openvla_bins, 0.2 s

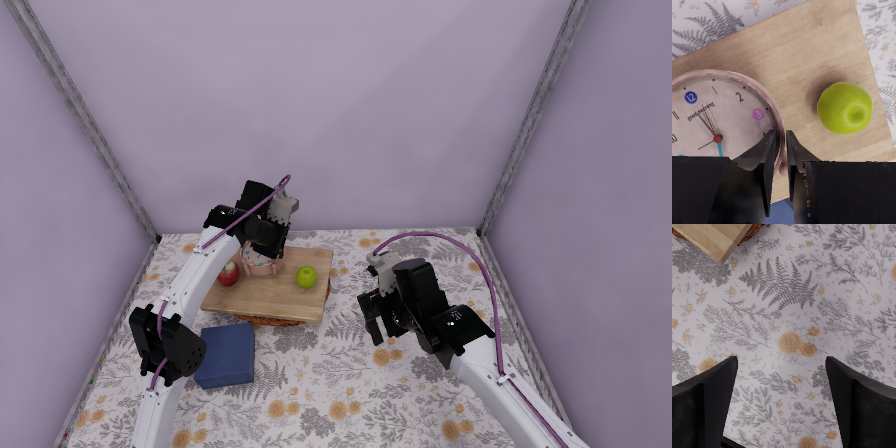R 102 200 733, -35 4 93, 87 -36 34, 76. L -151 77 901, 31 21 93, 87 33 -37, 9. Camera 885, -1 -71 -71

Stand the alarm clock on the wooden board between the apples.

128 128 128 128 128 128 234 128 127 128 128 129 129 0
